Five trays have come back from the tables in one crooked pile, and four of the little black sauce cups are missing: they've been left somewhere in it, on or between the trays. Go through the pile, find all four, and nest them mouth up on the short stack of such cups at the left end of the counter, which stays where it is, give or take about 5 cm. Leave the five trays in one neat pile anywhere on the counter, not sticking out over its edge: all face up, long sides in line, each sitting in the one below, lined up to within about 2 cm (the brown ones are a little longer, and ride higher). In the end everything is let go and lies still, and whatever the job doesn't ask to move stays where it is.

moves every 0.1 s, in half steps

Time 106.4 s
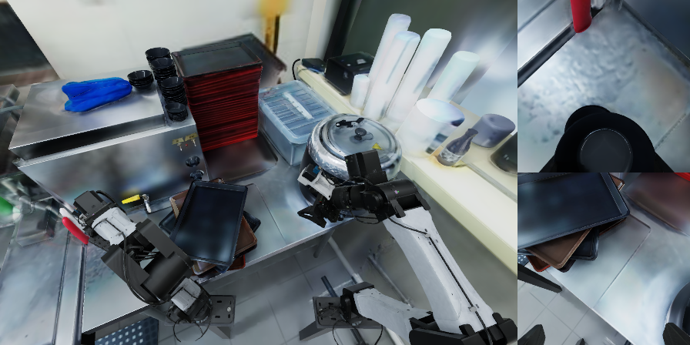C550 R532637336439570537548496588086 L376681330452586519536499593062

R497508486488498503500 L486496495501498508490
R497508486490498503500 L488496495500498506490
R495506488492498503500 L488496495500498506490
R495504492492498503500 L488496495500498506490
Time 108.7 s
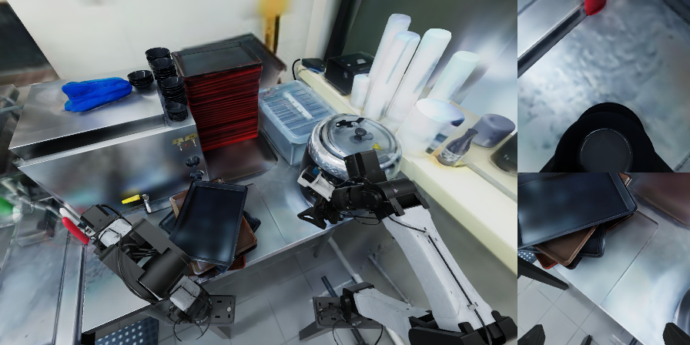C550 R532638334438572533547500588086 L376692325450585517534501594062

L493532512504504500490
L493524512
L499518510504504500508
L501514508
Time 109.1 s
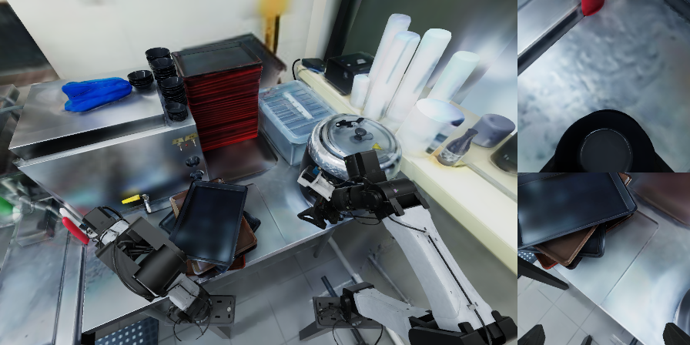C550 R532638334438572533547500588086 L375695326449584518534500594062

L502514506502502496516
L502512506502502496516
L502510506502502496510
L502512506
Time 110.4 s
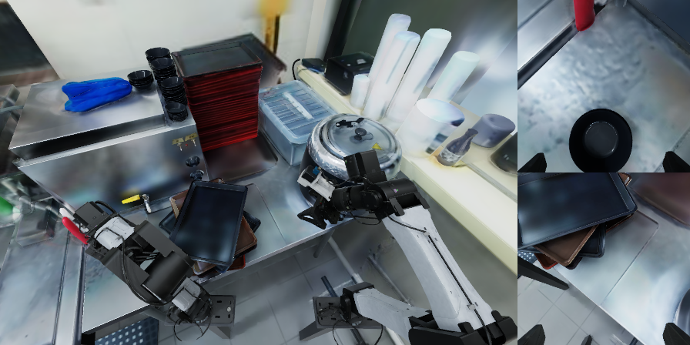C550 R532638334438572533547500588086 L376686327452584524540497591087

L564480524518546475500
L564486526520548475500
L564484528523550477500
L566480528523550477495
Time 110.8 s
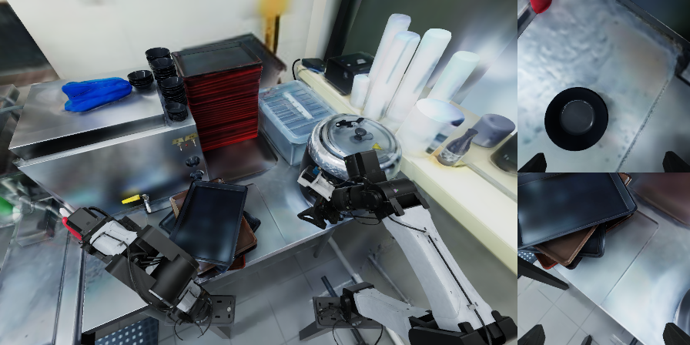C550 R532638334438572533547500588086 L382685329465586537554487583087

L566476528525550476495
L566468528525548478488
L566462530527548478491
L568460530527548478487
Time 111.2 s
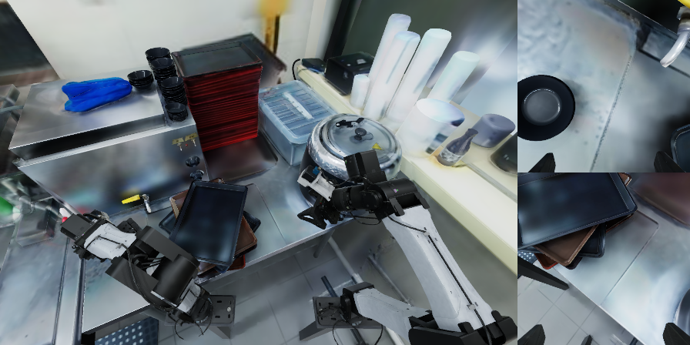C550 R532638334438572533547500588086 L391683331484585551569473567073

L570458528529548478491
L572462525529548476487
L572466523527548476491
L574470523526548474487
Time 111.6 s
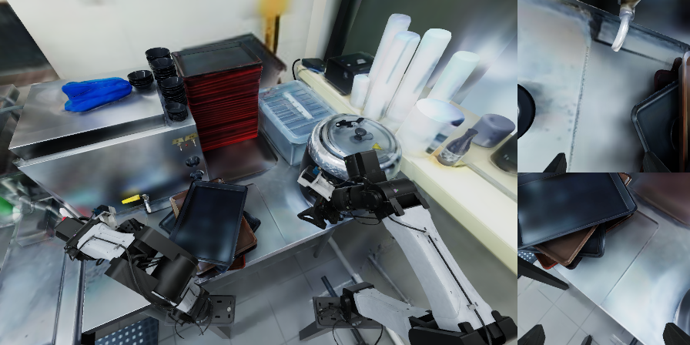C550 R532638334438572533547500588086 L398679333501580561579462548056

L574472521526548472492
L574472521526546472487
L573470519526546470491
L571466519526544470488
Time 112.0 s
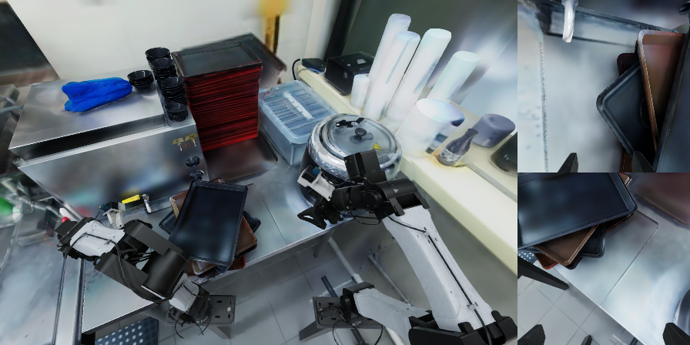C550 R532638334438572533547500588086 L406677335521574564584453527040

L569462518528544468492
L563458518528542470491
L561456518526542468495
L555464520524536472500
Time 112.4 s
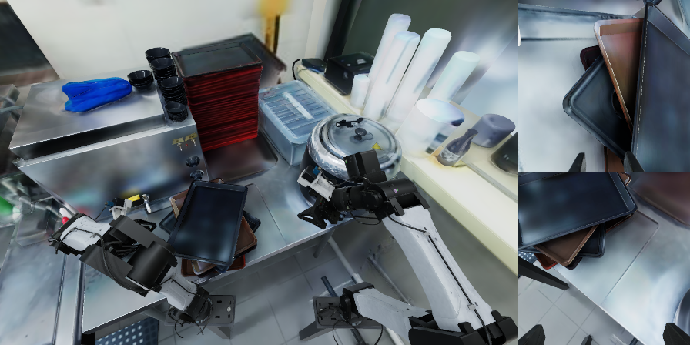C550 R532638334438572533547500588086 L411675336540566564583445505030

L554472523522532473500
L551484517516522475500
L543488513513512477500
L537490510509504479500
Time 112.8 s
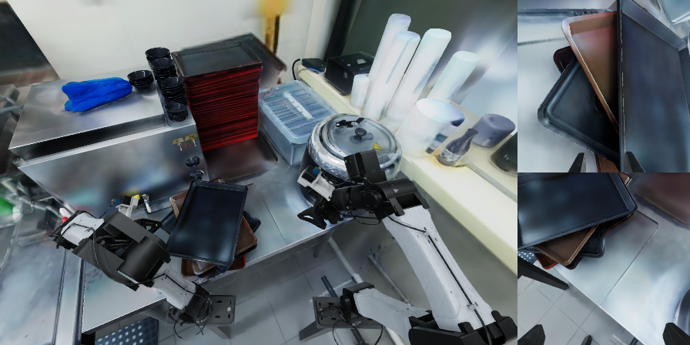C550 R532638334438572533547500588086 L415675338549561562581442493030

L537494508507500478500
L536498506505500478500
L533498508505500482500
L529496510505498484500
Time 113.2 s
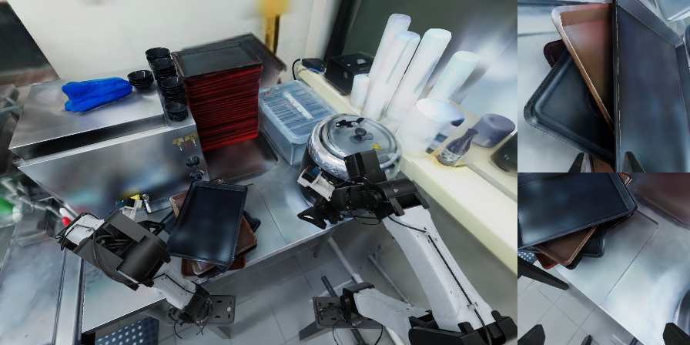C550 R532638334438572533547500588086 L418678337552560561579440492030

L527492510505498484500
L521486511505498484500
L519482511505496486500
L519480511505496484500
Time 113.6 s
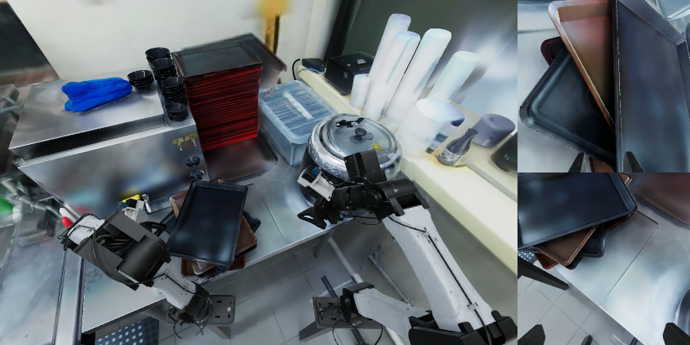C550 R532638334438572533547500588086 L419679337552560561579440491030

L519480511505496484500
L519480511505496484500
L519480511505496484500
L519480509505496484500
L521480509505496484500
L521480509505496484500
L521478509505496484500
L519478511505496484500
L519478511505496484500
L519478509505496484500
L519478509505496484500
L519478511505496484500
L519478509505496484500
L519478509505496484500
L519478511505496484500
L519478511505496484500
L519478509505496484500
L519478509505496484500
L519478509505496484500
L519478509505496484500
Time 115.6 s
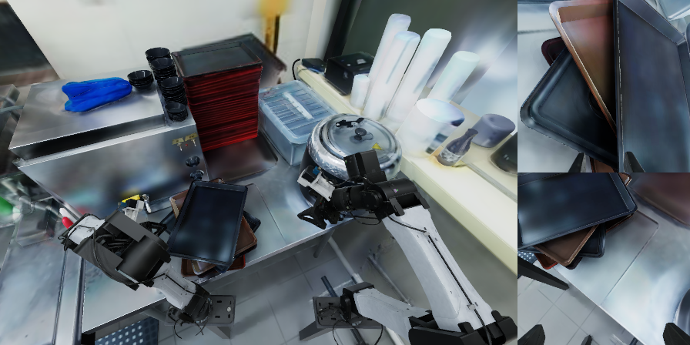C550 R532638334438572533547500588086 L419679337552559561579440491030

L519478509505496484500
L518480507503498484500
L516484505501498488500
L510490503499498492500
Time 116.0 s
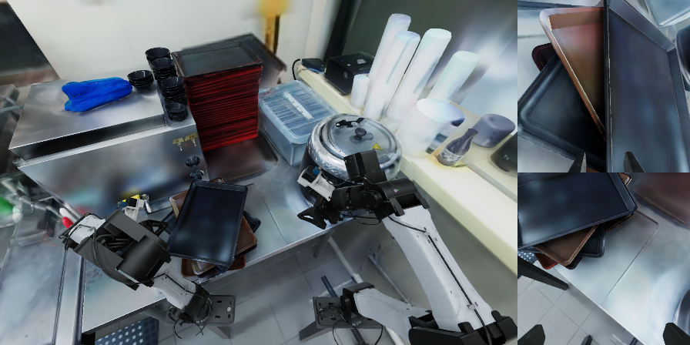C550 R532638334438572533547500588086 L420677338554556563577436491030

L506494502500500494500
L506494500
L506496500
L504496500
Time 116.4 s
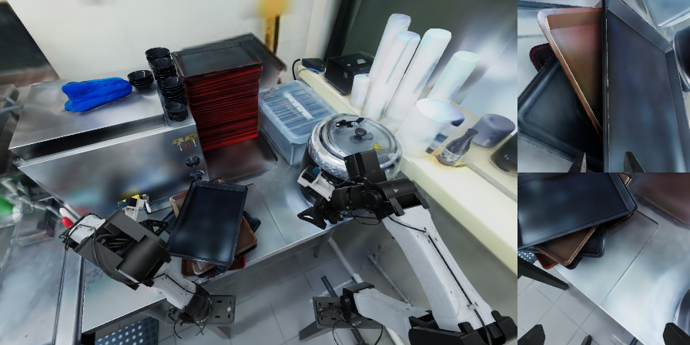C550 R532638334438572533547500588086 L420677338555555563576435491030

L502496500
L504496500
L514508495500500498500
L523518490500498500500
L525522490
L520518495
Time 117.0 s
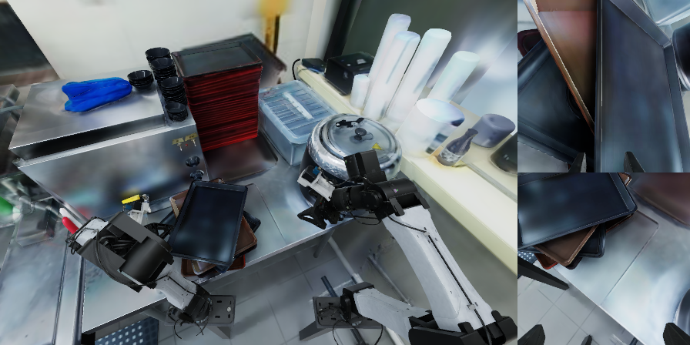C550 R532638334438572533547500588086 L425679337556555563574434492030

L510516501502500506500
L510518501
L508516501
L506514502
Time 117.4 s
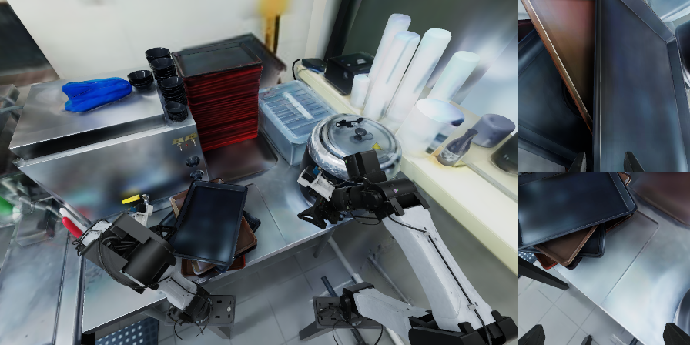C550 R532638334438572533547500588086 L427682336555555562575434492030

L506512502
L504510504
L502508504502500504492
L500506504502500504492
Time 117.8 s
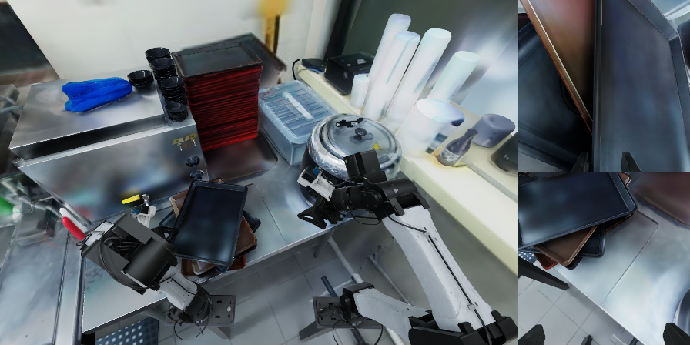C550 R532638334438572533547500588086 L428683336555555562575434492024

L500504504502498504492
hold
L498500502502500502494
L498500502
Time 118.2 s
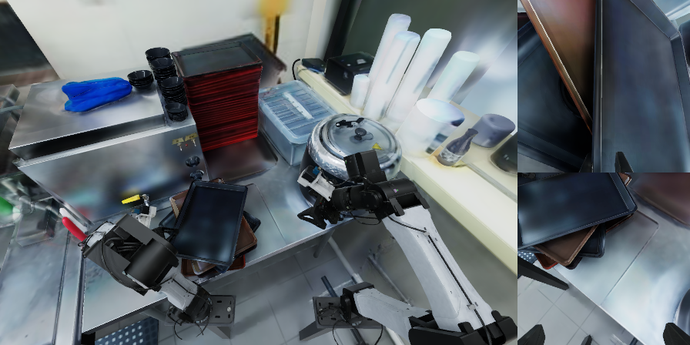C550 R532638334438572533547500588086 L429684336554556563576435492017

hold
hold
L498500502
hold
L498500502502500502485
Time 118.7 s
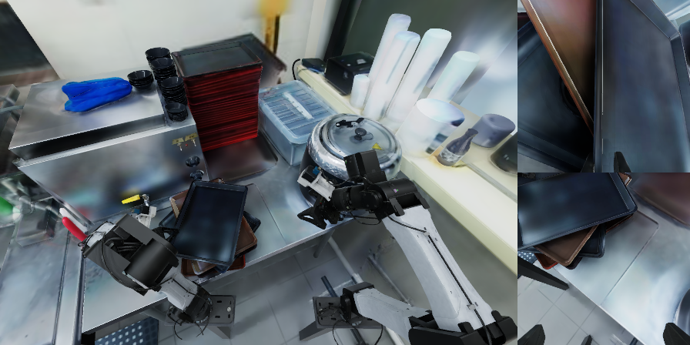C550 R532638334438572533547500588086 L429684336554556563576435492015

L498500502502500502485
hold
hold
hold
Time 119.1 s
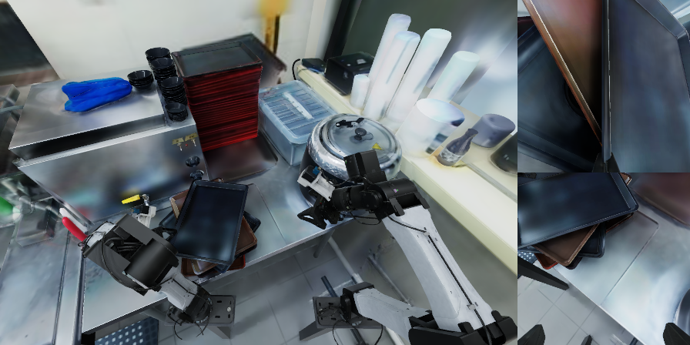C550 R532638334438572533547500588086 L428684336553556563577437491002

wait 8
L518472495499494492498
L533444490499490484498
L556434498499484484498
L569434512501478486498
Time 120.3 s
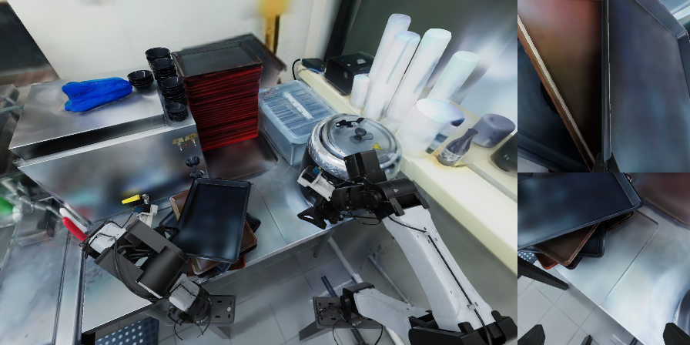C550 R532638334438572533547500588086 L434678335553556564576435494002

L578452523501478488498
L570466534501476490498
L553476543502476494498
L541478547504474496498
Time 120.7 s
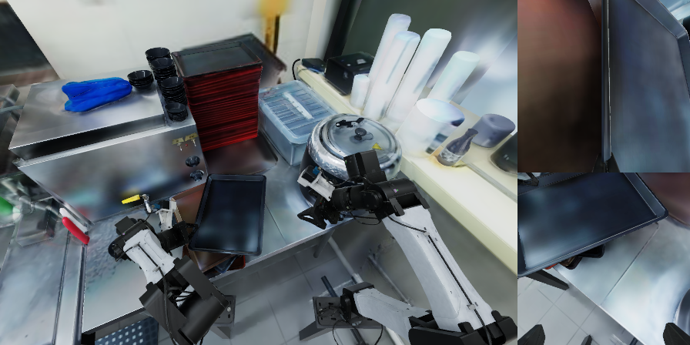C550 R532638334438572533547500588086 L450674336551555566575434498002

L528476554506470500498
L516476559506468504498
L508472566506462508498
L503466576511458509498
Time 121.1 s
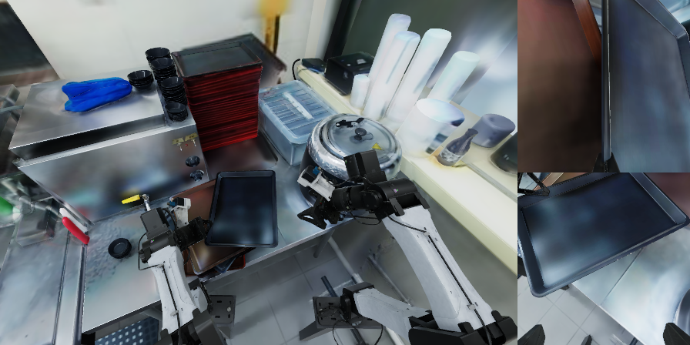C550 R532638334438572533547500588086 L460673339549556567574432503002

L499460584517454509498
L494452593523450509498
L491442605527446508498
L491432613532442506498
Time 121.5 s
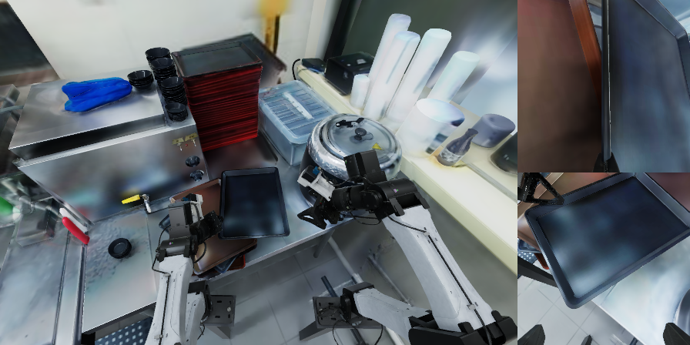C550 R532638334438572533547500588086 L469674344540561569575435513002

L494426623536440504498
L496422631538438502498
L497424636538436498498
L485412617542444497498
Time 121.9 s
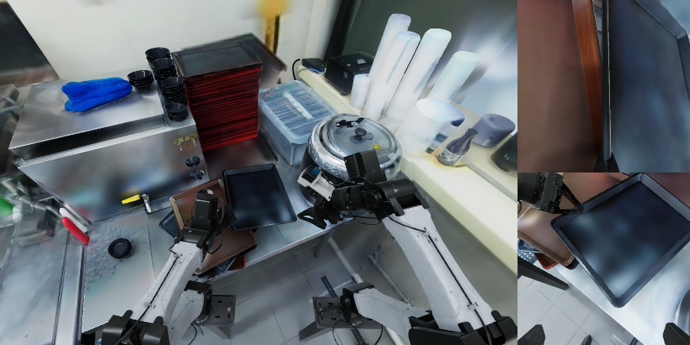C550 R532638334438572533547500588086 L475680352526567569575441528002

L472392602550454495498
L470376588554464495498
L473380578552472495498
L494392593548470495498
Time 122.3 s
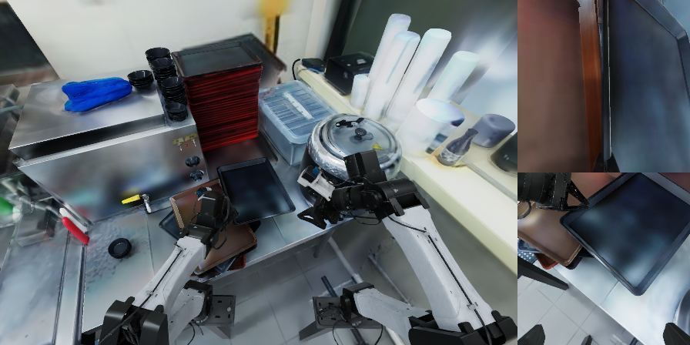C550 R532638334438572533547500588086 L474678356520565573573440533002

L509404612544462493498
L509404608544466493498
L509404616544460491498
L506404622546454491498
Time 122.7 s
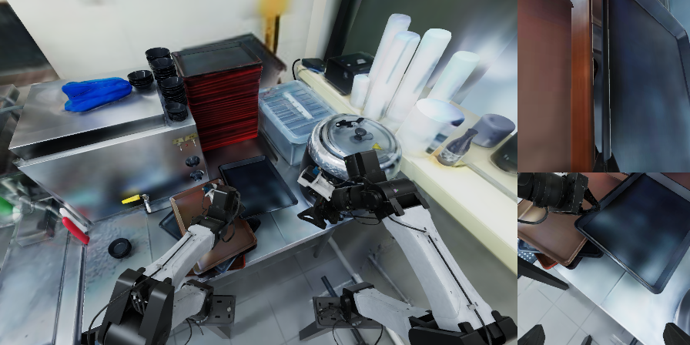C550 R532638334438572533547500588086 L478680363513567573571443540002

L501402614546458493498
L507410616546456491498
L503418616546452491498
L510426630544446493498
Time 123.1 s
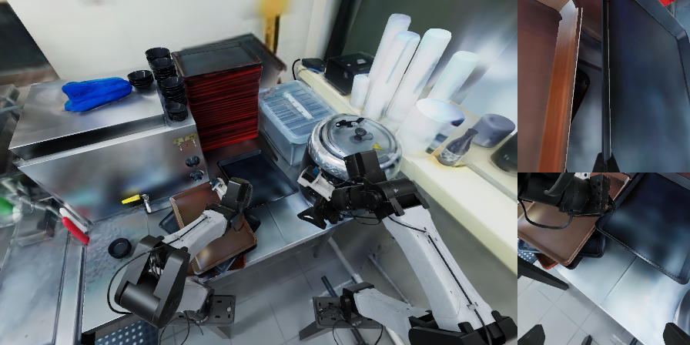C550 R532638334438572533547500588086 L482681371503567574568444548002

L514436625544444493498
L514438619544442491498
L513446609544440491498
L515454601544440491498
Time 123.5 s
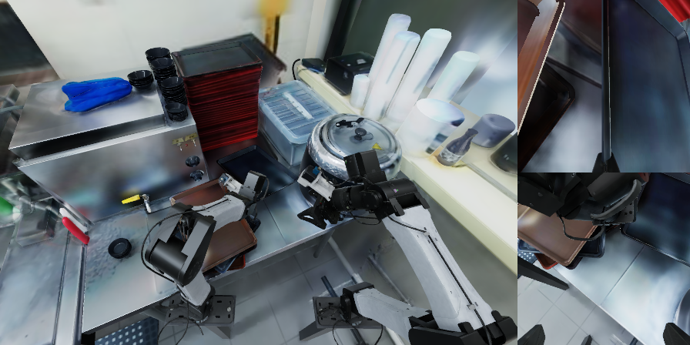C550 R532638334438572533547500588086 L487685382488567573560446559002

L522468589542442493498
L529480578542444491498
L530492568540450493498
L524498561538458494498
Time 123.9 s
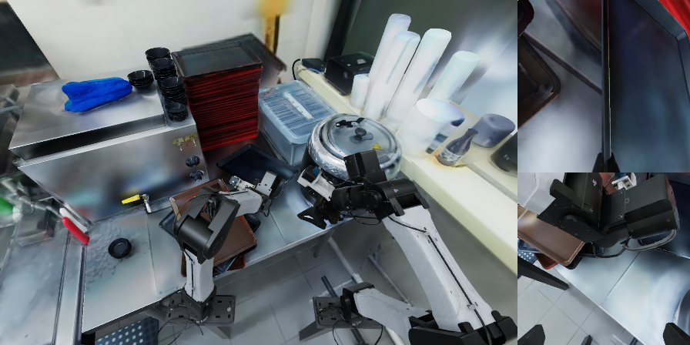C550 R532638334438572533547500588086 L492692387477565572551445566002

L520494555536464494498
L511482551536470496498
L503474550536474498498
L497474546534478500498
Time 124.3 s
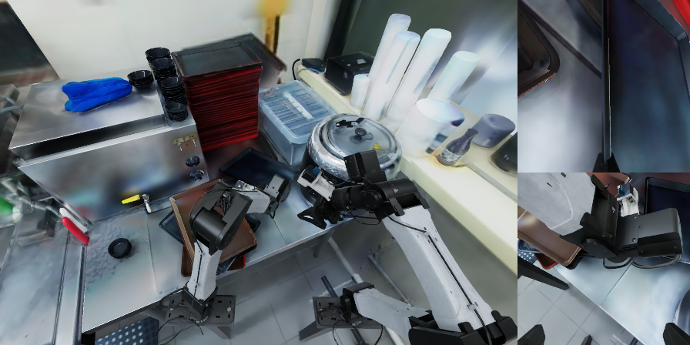C550 R532638334438572533547500588086 L497699388473566571546445569002

L493478543532480500498
L493480541530482502498
L492482539528484502498
L492486535526484502498
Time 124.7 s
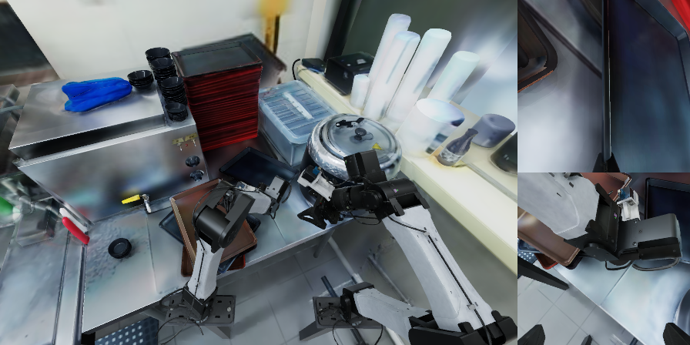C550 R532638334438572533547500588086 L497701389472564572545443569002

L492488533524484502498
L492492531522486505498
L492490529520486505498
L490488529520486505498
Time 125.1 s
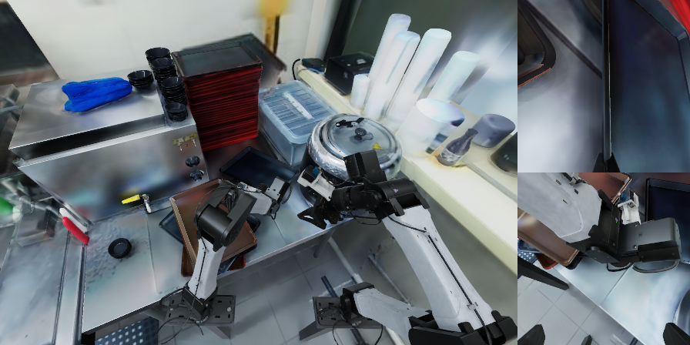C550 R532638334438572533547500588086 L497702390472563572545442568002

L490484527518486503498
L490484527518486503498
L490484527518486503498
L490484527518488503498
L490484527518488503498
L490484527518488503498
L490484527518486503498
L490484527518488503498
L490482525518488503498
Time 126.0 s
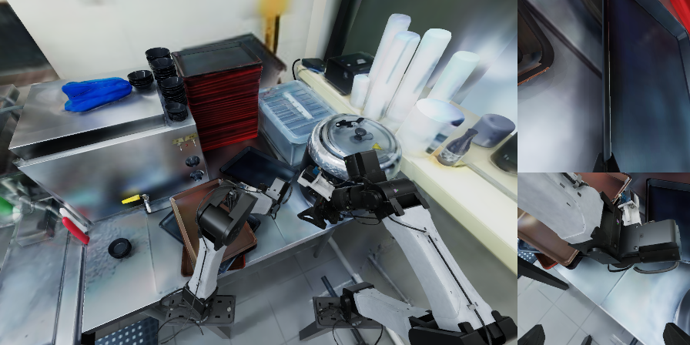C550 R532638334438572533547500588086 L497702390471562573545442568002

L489482523518488503498
L489482523518488503498
L489482523518488503498
L489480523518488503498
L489480523516488503498
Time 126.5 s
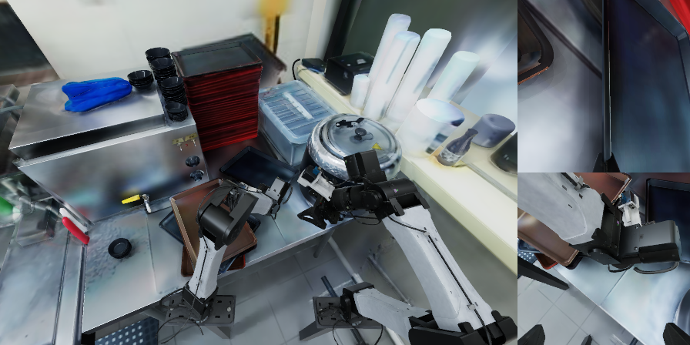C550 R532638334438572533547500588086 L497703390471562573545441568002

L489478521516488503498
L489478519516490503498
L489476519516490503498
L489476519516490503498
L489476519516490503498
L489478519516490503498
L489476519516490503498
L489476519516490503498
L489476519516490503498
L489476519516490503498
L485482519520484503498
L481486521524480504498
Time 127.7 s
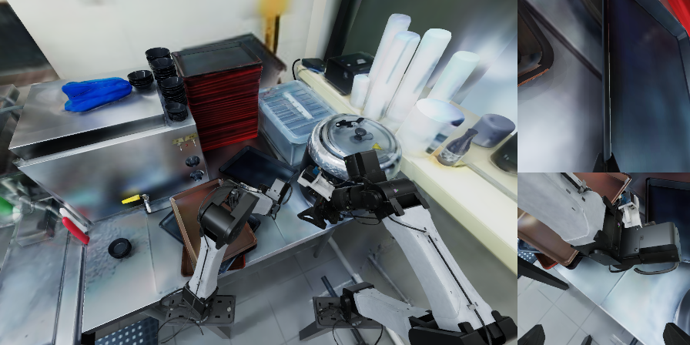C550 R532638334438572533547500588086 L497703391470561573545441568002

L481488521526480504498
L485486519526482502498
L489484517522486501498
L493484512518488501498
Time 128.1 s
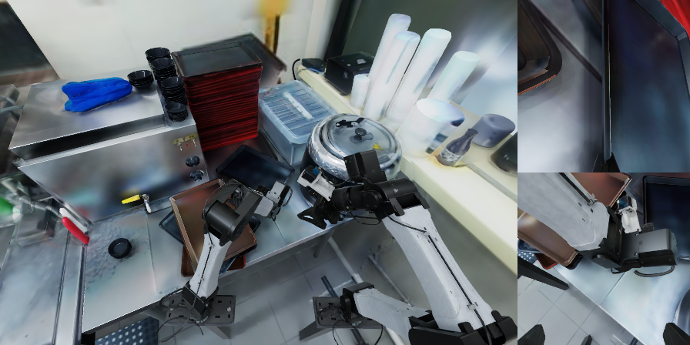C550 R532638334438572533547500588086 L495706392464557574543439567002

L492490506512492501498
L494496500508494503498
L494496498506494502498
L494498496504496504498
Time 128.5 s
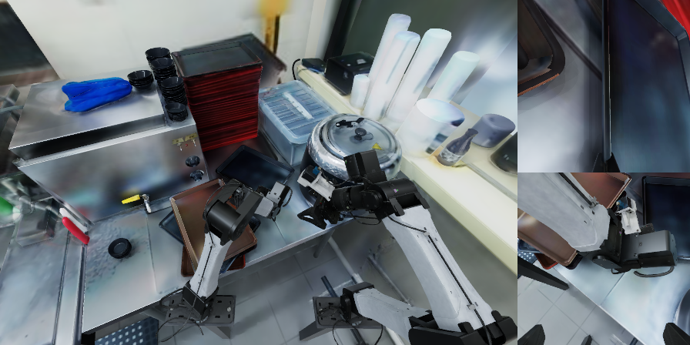C550 R532638334438572533547500588086 L495707392464557574542439567002

L494498496504496504514
L494498496504496504506
L494498496504496504500
L494500494
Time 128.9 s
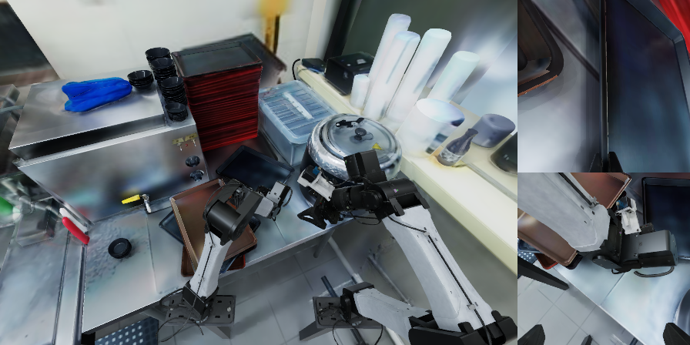C550 R532638334438572533547500588086 L495706392463556575541438567006

L494502494
L494502494
L494502494
L494498492500498504524
L491494491500498504524
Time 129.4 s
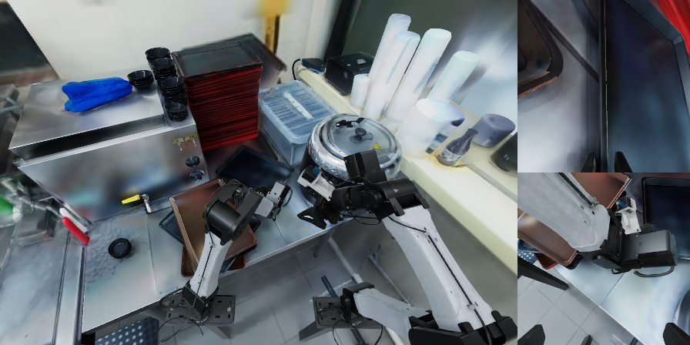C550 R532638334438572533547500588086 L495706392463555575541438566016

L489480485500498504513
L484470477
L478446469500498502500
L476422467504498500500
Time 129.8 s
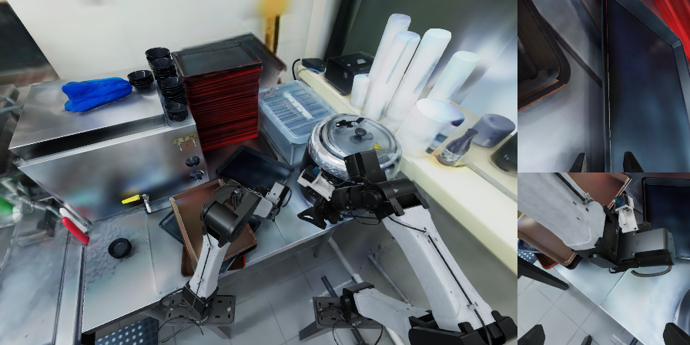C550 R532638334438572533547500588086 L493703390462555575541438566029

L478406465494506500500
L481406459482516501500
L468410446476528500500
L458416433474540496500
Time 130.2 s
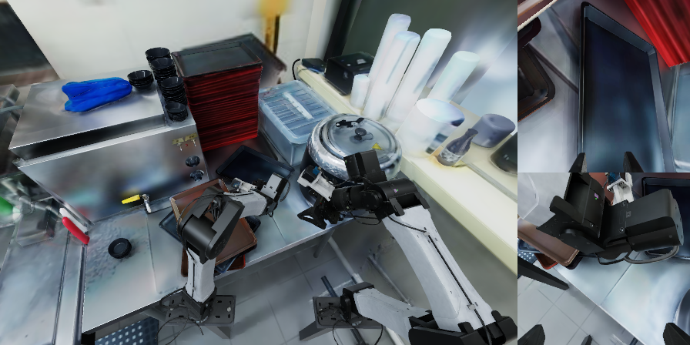C550 R532638334438572533547500588086 L491686386469557576543437564029

L443440423476540496500
L445458423478540495500
L457480427482540497500
L461496424480540497500
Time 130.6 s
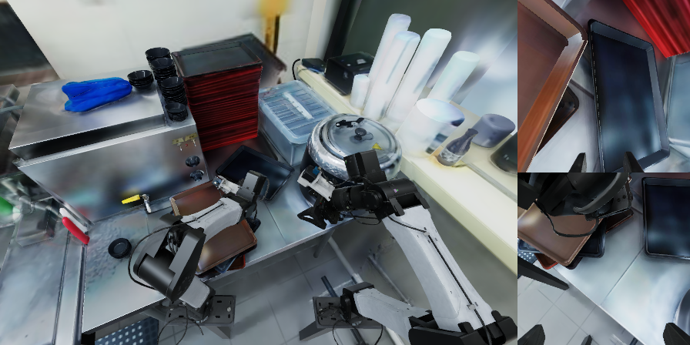C550 R532638334438572533547500588086 L480677376482563576550439562029

L461500420482542495500
L461498422484540495500
L461502420486542493500
L465506420487544491500
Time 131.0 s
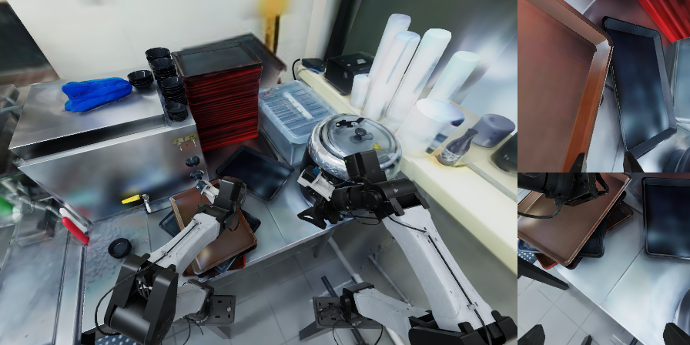C550 R532638334438572533547500588086 L470675365495567574556440558029

L467514420485544491500
L469514420487544491500
L471514422489546491500
L480514431491542491500
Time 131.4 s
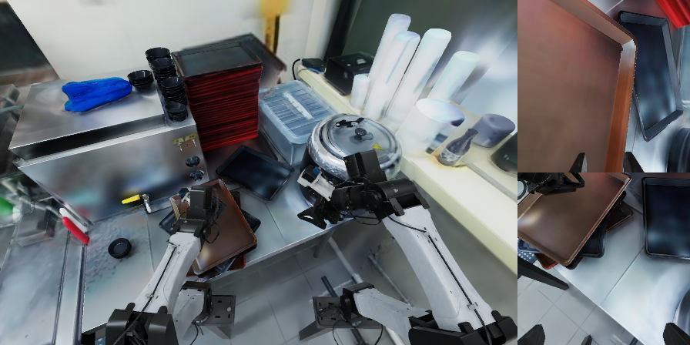C550 R532638334438572533547500588086 L459675356505569572559440554029

L482514431493542490500
L481512429493544490500
L496510444495538492500
L496506442497538492500
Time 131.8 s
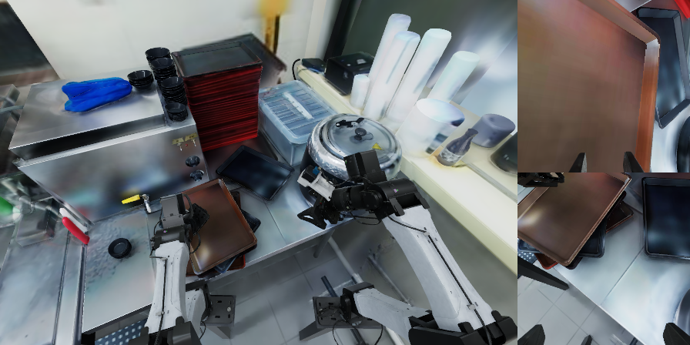C550 R532638334438572533547500588086 L451677347514572568562440551029

L496502440499542490500
L472496434501538490500
L470486434503540492500
L499478456510540493500
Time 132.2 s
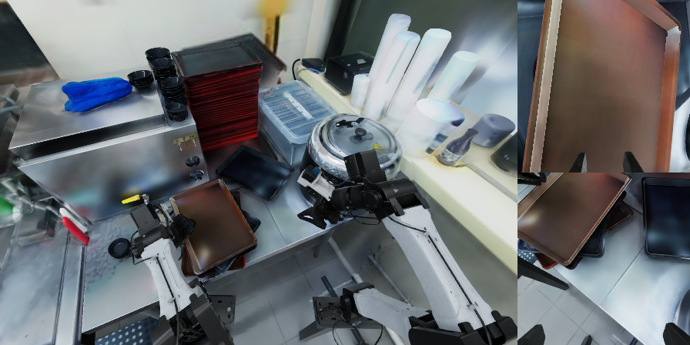C550 R532638334438572533547500588086 L441679338520575563564441549029

L499476458510540493500
L493476452509538491500
L485472461510530493500
L486478469510526493500
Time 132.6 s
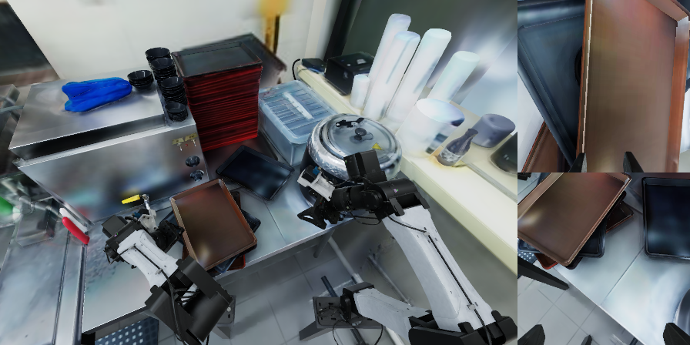C550 R532638334438572533547500588086 L434679332528576559567441544029

L496482476510524493500
L489480481510516493500
L485480485510512493500
L493480490512510493500
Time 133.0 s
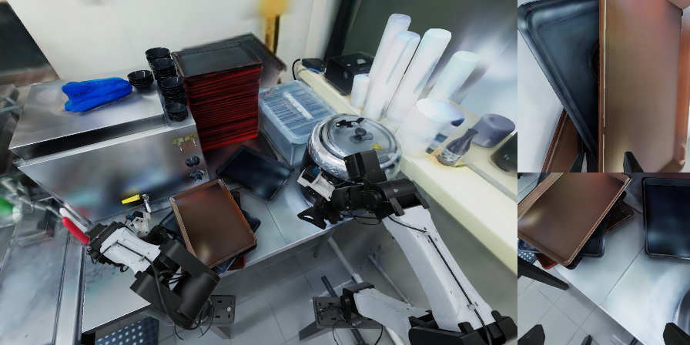C550 R532638334438572533547500588086 L429679328532576557569441541029

L506486498510506493500
L516492503509504491500
L520496507507502492500
L523502509507498490500
